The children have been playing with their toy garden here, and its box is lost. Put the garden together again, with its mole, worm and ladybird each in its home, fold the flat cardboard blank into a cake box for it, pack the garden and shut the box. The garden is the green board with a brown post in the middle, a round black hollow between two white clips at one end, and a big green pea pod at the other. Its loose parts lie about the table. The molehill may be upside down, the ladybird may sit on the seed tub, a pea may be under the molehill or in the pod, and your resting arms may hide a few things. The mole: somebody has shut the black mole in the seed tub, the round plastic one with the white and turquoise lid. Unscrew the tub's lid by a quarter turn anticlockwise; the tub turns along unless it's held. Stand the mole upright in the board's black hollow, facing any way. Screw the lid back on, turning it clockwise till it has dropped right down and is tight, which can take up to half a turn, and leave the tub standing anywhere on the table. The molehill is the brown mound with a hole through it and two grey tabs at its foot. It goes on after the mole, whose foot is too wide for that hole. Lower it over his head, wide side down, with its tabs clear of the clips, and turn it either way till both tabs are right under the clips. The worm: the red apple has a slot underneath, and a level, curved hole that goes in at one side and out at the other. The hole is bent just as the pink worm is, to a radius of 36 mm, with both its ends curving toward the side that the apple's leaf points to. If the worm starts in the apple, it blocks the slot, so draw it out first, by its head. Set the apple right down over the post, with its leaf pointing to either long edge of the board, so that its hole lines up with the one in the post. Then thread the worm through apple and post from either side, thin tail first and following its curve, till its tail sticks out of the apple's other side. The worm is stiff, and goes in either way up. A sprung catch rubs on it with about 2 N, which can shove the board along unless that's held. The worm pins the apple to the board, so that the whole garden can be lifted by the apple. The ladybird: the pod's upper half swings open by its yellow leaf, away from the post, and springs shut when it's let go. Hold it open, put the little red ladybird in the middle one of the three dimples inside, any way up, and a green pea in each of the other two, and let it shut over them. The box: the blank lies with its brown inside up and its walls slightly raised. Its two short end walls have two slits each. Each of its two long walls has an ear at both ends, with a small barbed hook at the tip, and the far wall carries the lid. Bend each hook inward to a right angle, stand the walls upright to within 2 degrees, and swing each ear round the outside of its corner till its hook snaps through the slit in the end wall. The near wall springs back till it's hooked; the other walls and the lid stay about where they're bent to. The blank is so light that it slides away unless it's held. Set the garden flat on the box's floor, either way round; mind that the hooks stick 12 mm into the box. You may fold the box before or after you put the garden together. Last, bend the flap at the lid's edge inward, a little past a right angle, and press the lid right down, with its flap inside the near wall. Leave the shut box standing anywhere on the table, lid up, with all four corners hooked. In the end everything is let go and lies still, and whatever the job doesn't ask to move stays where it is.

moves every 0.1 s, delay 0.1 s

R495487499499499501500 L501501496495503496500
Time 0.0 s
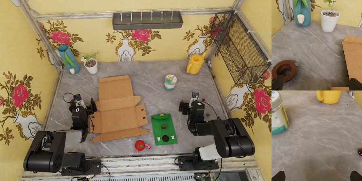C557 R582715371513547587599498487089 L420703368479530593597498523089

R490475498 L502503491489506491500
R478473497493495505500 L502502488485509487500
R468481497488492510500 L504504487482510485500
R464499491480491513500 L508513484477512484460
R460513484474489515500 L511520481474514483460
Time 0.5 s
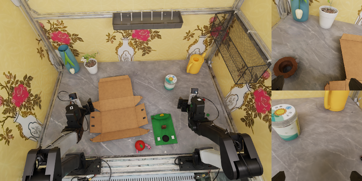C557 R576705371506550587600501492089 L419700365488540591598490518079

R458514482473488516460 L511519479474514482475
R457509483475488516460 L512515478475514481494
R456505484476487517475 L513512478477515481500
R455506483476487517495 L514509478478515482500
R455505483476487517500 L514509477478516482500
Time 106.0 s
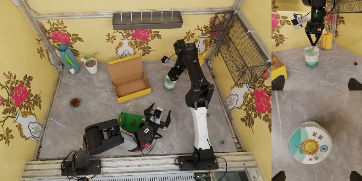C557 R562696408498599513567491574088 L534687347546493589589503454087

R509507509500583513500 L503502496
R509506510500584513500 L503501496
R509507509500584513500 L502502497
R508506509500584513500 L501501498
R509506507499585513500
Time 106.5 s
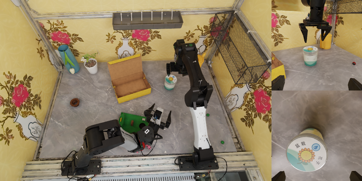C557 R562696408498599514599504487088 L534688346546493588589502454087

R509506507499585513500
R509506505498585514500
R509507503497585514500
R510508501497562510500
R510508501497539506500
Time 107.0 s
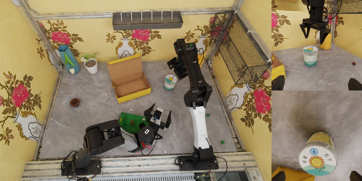C557 R562696410497599516543516411088 L534688346546493588589502454087

R509508501498521502500
R510508501498512500500
R510508501498507499500
R510508501498505499500
R509507500498503499500
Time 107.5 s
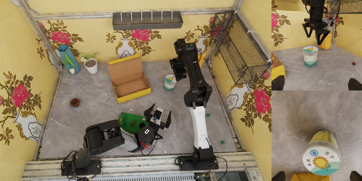C557 R562696410496599516520517403088 L534688346546493588589502454087

R507504499
R504501499
R501499498
R501500498
R501500497
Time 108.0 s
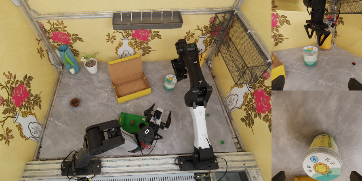C557 R564698411497599516517516403088 L534688346546493588589502454087

R501500497
R500500497
R500500497
R500501497
R500501497
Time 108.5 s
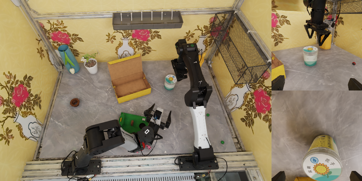C557 R564698411497599516517516403088 L534688346546493588589501454087

R500500497
R500500497
R500509498497499499500
R499515498496499499500
R499520499495499499500
R500520499495500500500
R500517500496500500500
R500513500
R499512500
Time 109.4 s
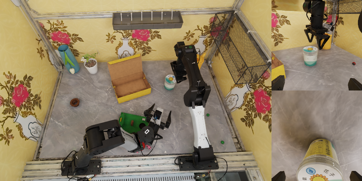C557 R565703411498599511518512402088 L534688346546493588589501454087

R499512501498499500500
R499513501
R499510505500500500500
R499505507
R498497511506500501500
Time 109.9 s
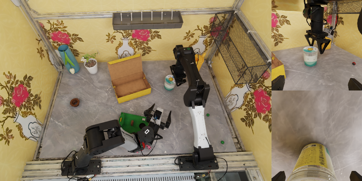C557 R565709408499600504518504402088 L534688346546493588589501454087

R499498510505500501500
R499499510505500501500
R498494513507500501500
R498491514508500501500
R498489515508500501500
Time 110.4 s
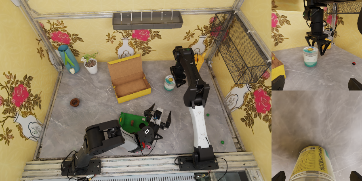C557 R565711407500600501518501402088 L534688346546493588589501454087

R498490515508500501500
R498490514508500501500
R499498509504500501500
R499502505
R499502504
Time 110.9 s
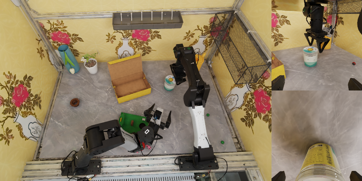C557 R565708410499600508518508402088 L534688346546493588589501454087

R498502503
R499505501
R499509498
R500512497496500500500
R500509497497500500500
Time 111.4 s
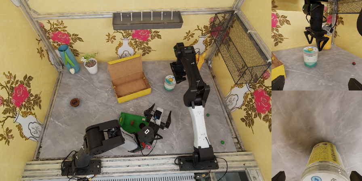C557 R564707412499599511518511402088 L534688346546493588589501454087

R500503498
R499498499
R499497499
R500497499
R500498499
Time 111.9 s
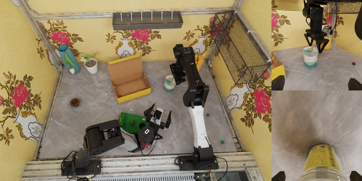C557 R565709411499600508518508402088 L534688346546493588589501454087

R500498499
R499497499
R499493502
R500487504504500500500
R500485504505500500500
R500489503504500500500
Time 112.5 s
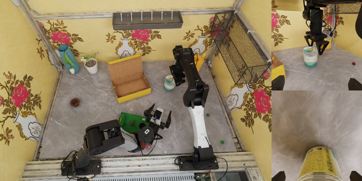C557 R565711410499600506518506402088 L534688346546493588589501454087

R500494502
hold
R500507500
R500509499
R500507498
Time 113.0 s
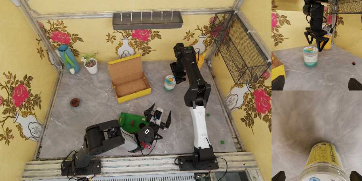C557 R564707411498599510518511402088 L534688346546493588589501454087

R500504499
R500503499
R500503499
R500503499
R500503499
R500503499
R494503498
R489503497
R486502497
R488498500
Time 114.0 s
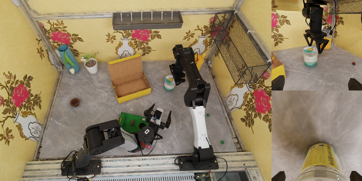C557 R563709410499600507519508402088 L534688346546493588589501454087

R490493501
R493492501502502500500
R492492501
R491492501
R489495500
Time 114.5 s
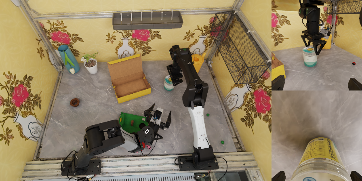C557 R559709410498600508519508402088 L534688346546493588589501454087

R492499499
R495501499
hold
hold
hold
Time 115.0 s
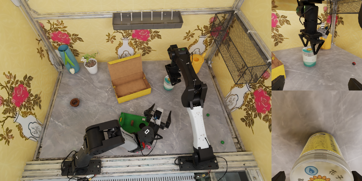C557 R557708410498600509519509402088 L534688346546493588589501454087

R500503500
R500506500
R500505500
R500502501
R499494503
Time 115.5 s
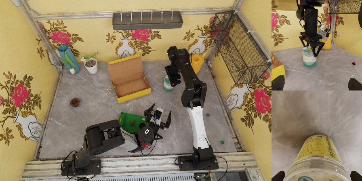C557 R557711409499600506518506402088 L534688346546493588589501454087

R499494503
R500494502
R500493502
R500493501
R500492501
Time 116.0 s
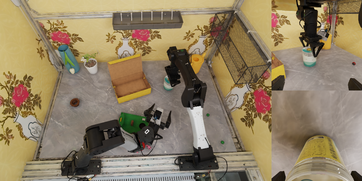C557 R557712409499600507518507402088 L534688346546493588589501454087

R500492501
R500495500
R500497500
hold
hold
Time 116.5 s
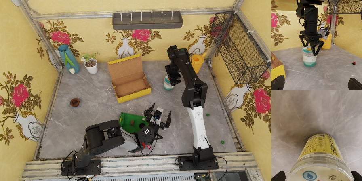C557 R557710410499600508518508402088 L534688346546493588589501454087

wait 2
R500501500499500501494
R500501500499500501494
R500502500499500501488
R500509498498500500488
R500511498497500500488
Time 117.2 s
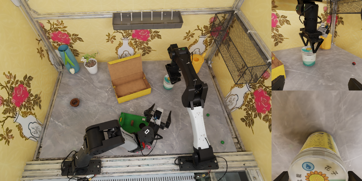C557 R557707410498599510518511402076 L534688346546493588589501454087

R500510499498500500488
R500510499498500500488
R500510500498500501488
R500510500498500500488
R500510500498500500488
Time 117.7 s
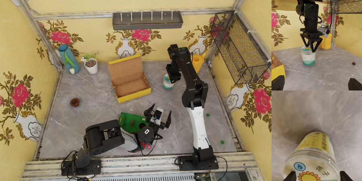C557 R557707409499600509518510402056 L534688346546493588589501454087

R500511501498500500488
R500511501498500500488
R500512501498500500488
R500512501498500500488
R500513500498500500488
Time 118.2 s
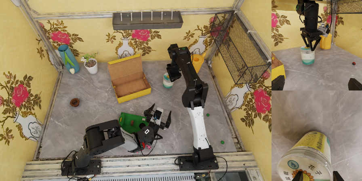C557 R557706409499599510518510402038 L534688346546493588589501454087

R500514500497500500488
R500515500497500500488
R500515500497500500488
R500517499496500500488
R500517499496500500488
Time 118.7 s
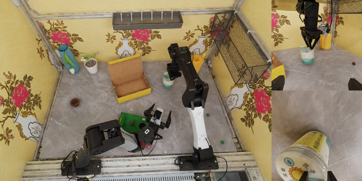C557 R557705410498599511518511402024 L534688346546493588589501454087

R500517499496500500488
R500519498495500500490
R500519498495500500490
R500520497495500500491
R501522497494500500493
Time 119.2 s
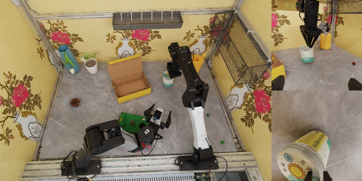C557 R557704411498599513518514403013 L534688346546493588589501454087

R501523496494500500493
R501522496494500500495
R501523496494500500495
R501523496494500500495
R501523496494500500495
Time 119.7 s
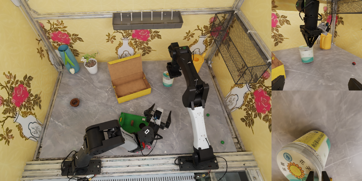C557 R557703410498599513518514403009 L534688346546493588589501454087

R501523496494500500504
R501523496494500499500
R501523496494500499500
R501523496494500499500
R501523496494500500500
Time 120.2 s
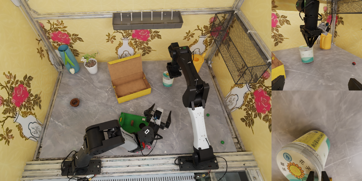C557 R557703410498599513518514403009 L534688346546493588589501454087

R501523497494500500500
R501523497494500499500
R501523497494500499500
R501523497494500500500
R501523497494500500500
R501523497494500500500
R501523497494500500500
R501523497494500499500
R500514498497500500514
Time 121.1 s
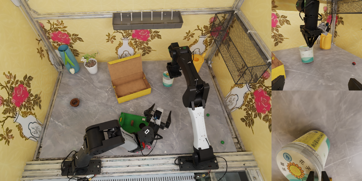C557 R557703410498599513518514403009 L534688346546493588589501454087

R500506500500500500500
R500505498501500500496
R501498497503500500489
R501499496
R501499498503500500500
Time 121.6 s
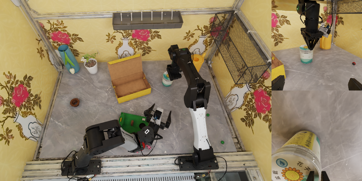C557 R557706408498599511518512402009 L534688346546493588589501454087

R501500495
R501500493
R501499493
R501498494
R501495495
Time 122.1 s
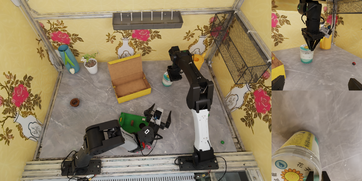C557 R557706406498599514518514403010 L534688346546493588589501454087

R501493495
R501484495
R501474494
R501469495501494499500
R500469498502489498500
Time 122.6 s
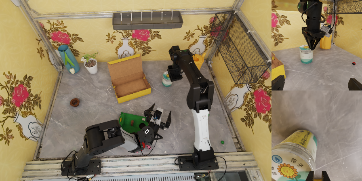C557 R557703406498599514518514403010 L534688346546493588589501454087

R500479497502482496500
R499485498502476494500
R499490498502472493500
R499490500503470492500
R499490501504470492500
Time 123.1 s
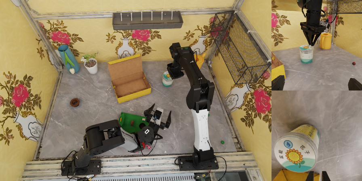C557 R557700406498599515538514409010 L534688346546493588589501454087

R500490501505469492500
R501490500506469492500
R501484502508469493500
R500475505511469494540
R499468508513469494540
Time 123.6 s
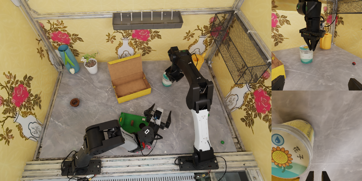C557 R557706404500599510568508427020 L534688346546493588589501454087

R499468508513468494540
R499470507512468494539
R499473506511468494530
R499474506511469494511
R499473506511469494500
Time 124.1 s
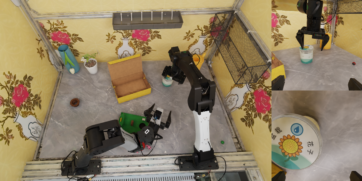C557 R557705404499599515589508456088 L534688346546493588589501454087

R498472507512469494500
R498472507512468494500
R498472507512468495500
R498472507511469495500
R498472507511469495500
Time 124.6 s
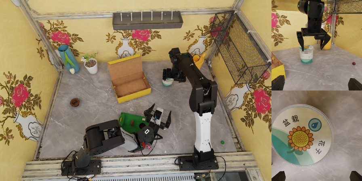C557 R557705404499598519599503490088 L534688346546493588589501454087

R498472507511474497500
R498472506510479498500
R498471506510486500500
R498471506509491501500
R498472505508494502500
